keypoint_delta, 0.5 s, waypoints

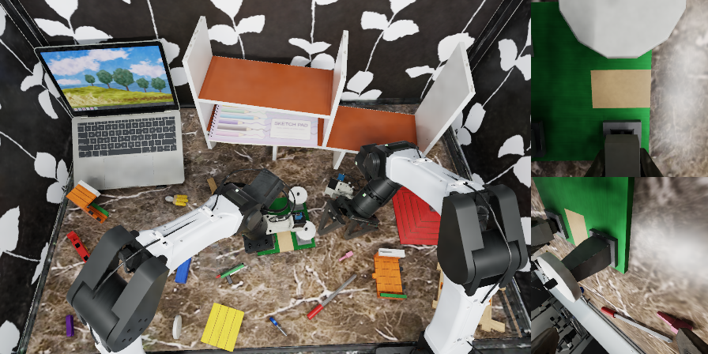R 174 747 265, -54 74 -40, 78 62 11, 96. L 6 773 259, 27 96 4, 15 0 -99, 25. Camera 818, 0 87 49, 100 -1 0

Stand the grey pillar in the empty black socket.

R500500500500500500500500500 L500502500498500515503500486
